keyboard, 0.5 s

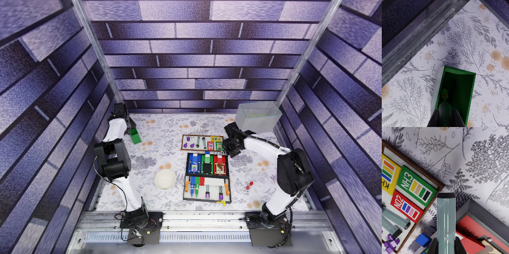R 213 800 489, -14 94 30, 46 33 -82, 16. L -392 742 612, -25 84 48, 74 -16 66, 15. Camera 886, 0 76 65, 100 0 0

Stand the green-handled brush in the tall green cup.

R> x16 L> a1 f15 i1 l1 x15
